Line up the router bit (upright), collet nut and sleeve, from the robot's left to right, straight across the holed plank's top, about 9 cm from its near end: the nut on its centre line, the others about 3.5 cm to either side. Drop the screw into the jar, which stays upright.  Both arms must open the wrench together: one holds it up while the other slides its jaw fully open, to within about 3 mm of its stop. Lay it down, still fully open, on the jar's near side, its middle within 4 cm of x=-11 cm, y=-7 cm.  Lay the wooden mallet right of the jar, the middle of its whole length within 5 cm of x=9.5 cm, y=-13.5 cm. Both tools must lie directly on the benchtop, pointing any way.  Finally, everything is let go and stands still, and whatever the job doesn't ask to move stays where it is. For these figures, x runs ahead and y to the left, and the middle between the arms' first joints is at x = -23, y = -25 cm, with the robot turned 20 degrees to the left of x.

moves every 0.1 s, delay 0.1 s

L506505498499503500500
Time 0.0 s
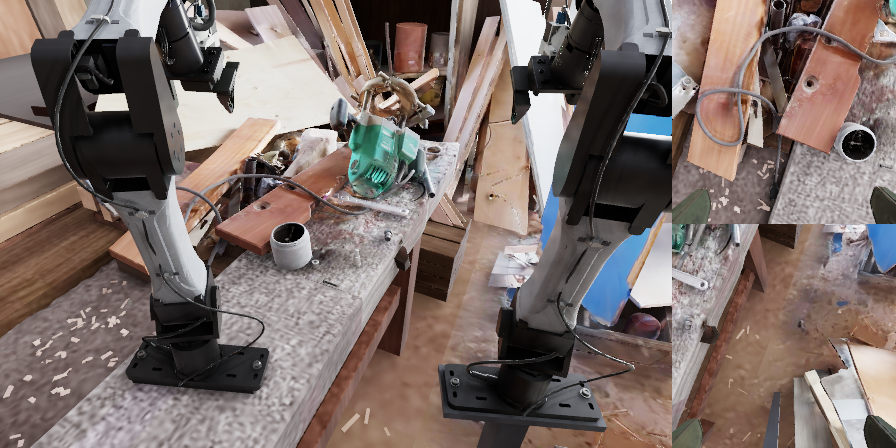C534 R579559410505588547600499491093 L443559424504588548599502489093

L512510497497505501500
L523520495495510502492
L533525494495515504492
L542535492493520506488
L547539491493523508492
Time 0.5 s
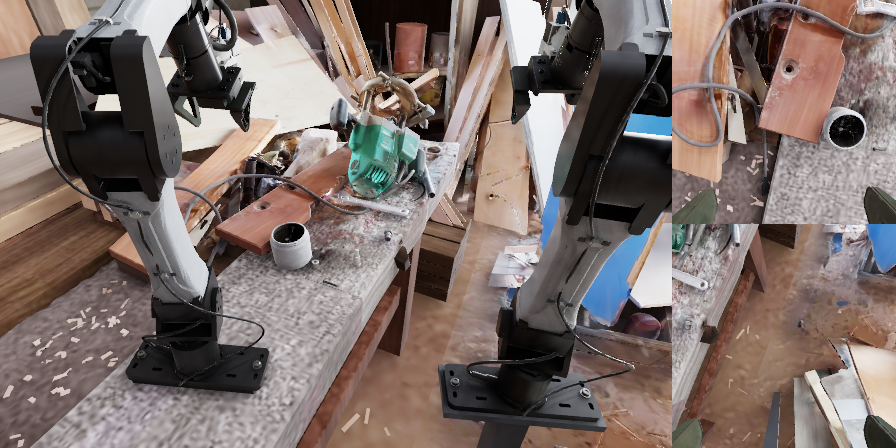C534 R579559410505588547600499491093 L452568422509592539597501475083

L550543491493525509488
L550545492493525510491
L550549494492525511487
L550552495491525511491
L550553496490526511488
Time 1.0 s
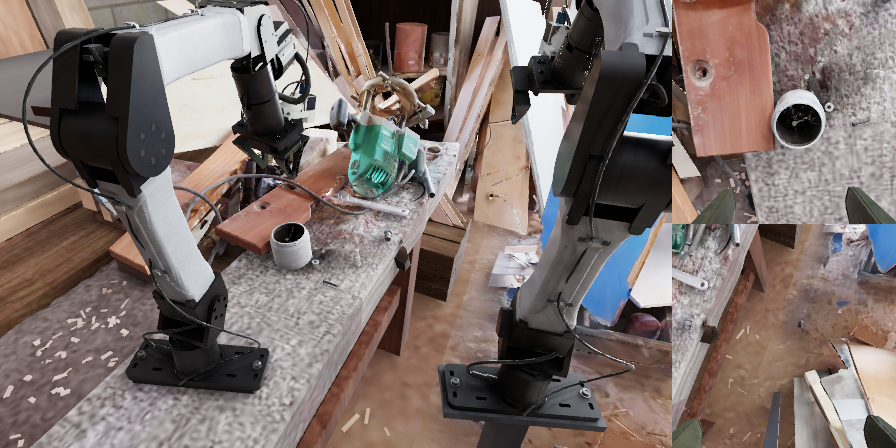C534 R579559410505588547600499491093 L475588418511597523580505441063

L551552496491526510492
L551552496491527509488
L551551495492527509491
L545545496493525507490
L542537499495522505494
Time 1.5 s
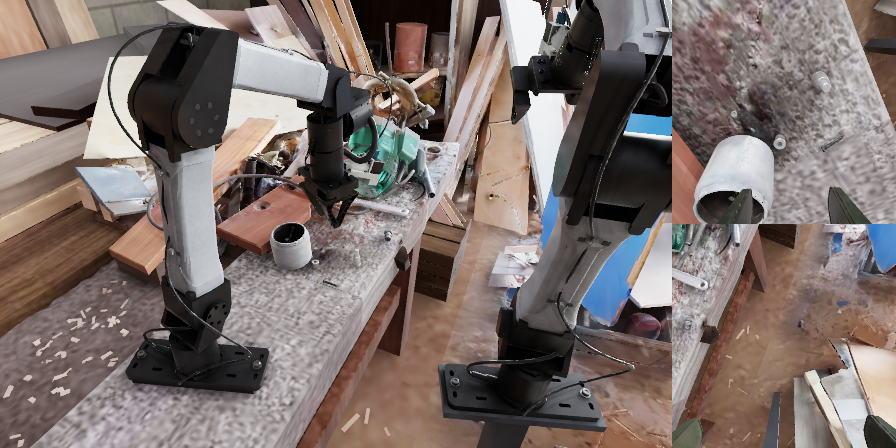C534 R579559410505588547600499491093 L496612415503600503553501415043

L533522505498518502495
L529512508500514499500
L520502508502509498500
L515497508503505497500
L512494508503503497500
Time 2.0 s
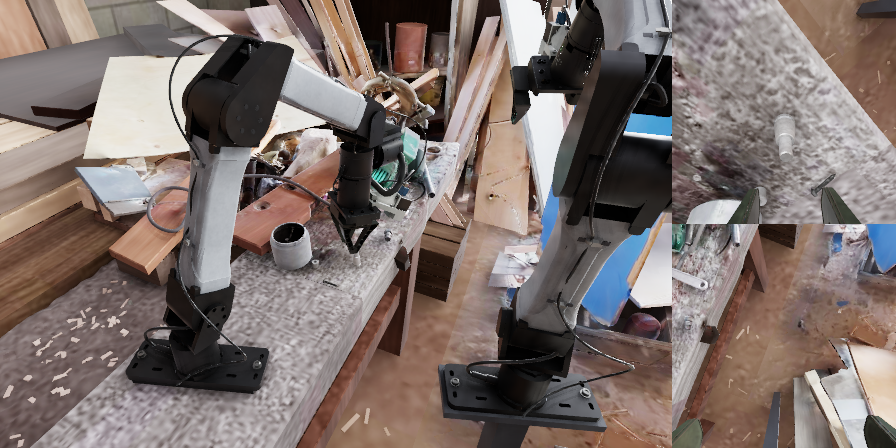C534 R579559410505588547600499491093 L504623414496600496536498407037

L511493508503502497500
L511494508503502497500
L510494507503501497500
L508496505502501498500
L505498502
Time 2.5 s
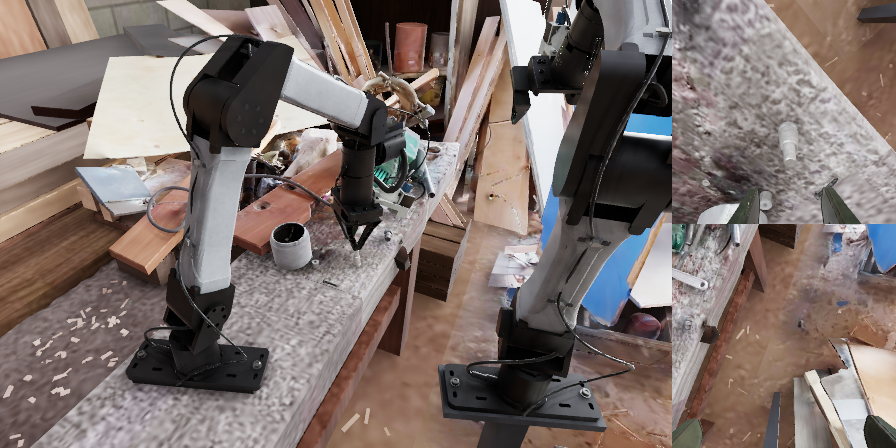C534 R579559410505588547600499491093 L506621416498600498534499406037

L503499501
hold
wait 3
L499507499
L499515498
L497521496
